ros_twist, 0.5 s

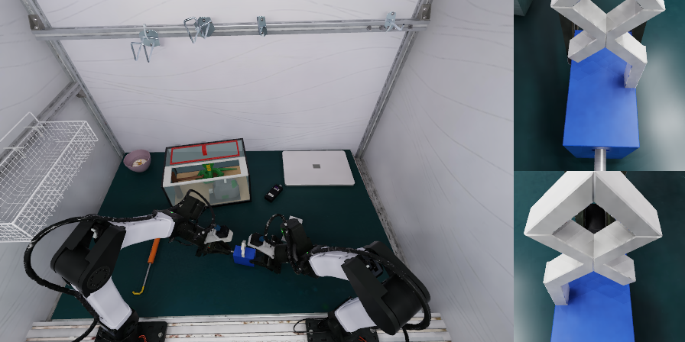R 213 -57 51, 18 82 -54, 98 -21 0, 36. L 235 38 55, -17 -77 -61, -98 21 0, 16. Camera -129 -75 856, 67 0 -74, -2 -100 -2

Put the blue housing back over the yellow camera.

right_twist: {linear: {x: 0.000, y: 0.000, z: 0.000}, angular: {x: 0.00, y: 0.00, z: 0.00}}
right_gripper: {position: 0.026}
left_twist: {linear: {x: -0.004, y: -0.030, z: -0.003}, angular: {x: 0.03, y: -0.01, z: 0.02}}
left_gripper: {position: 0.000}
